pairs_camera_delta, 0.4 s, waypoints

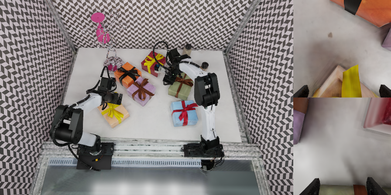R 131 -114 1123, -27 34 90, 38 -82 43, 62. L -207 -1 1068, 10 2 99, 98 19 -10, 94. Camera 1004, 0 -46 -89

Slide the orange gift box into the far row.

R: position x=-18 y=-34 z=-80 rotation rx=+0.0 ry=-0.3 rz=-0.2 grip=+7 | L: position x=+4 y=-54 z=-70 rotation rx=+1.1 ry=+0.3 rz=+0.4 grip=-31
